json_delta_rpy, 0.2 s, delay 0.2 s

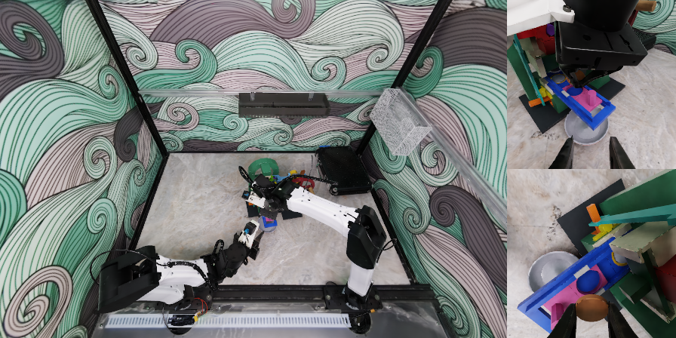R 306 -6 128, 39 7 -92, 87 -35 34, 29. L 204 38 124, 79 -55 -26, -57 -82 0, 33. Camera -126 57 887, 64 0 -76, 0 -100 0

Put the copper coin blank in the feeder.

{"right": {"position": {"x": 0.1, "y": 0.1, "z": 0.0}, "grip": 0.00}, "left": {"grip": 0.36}}
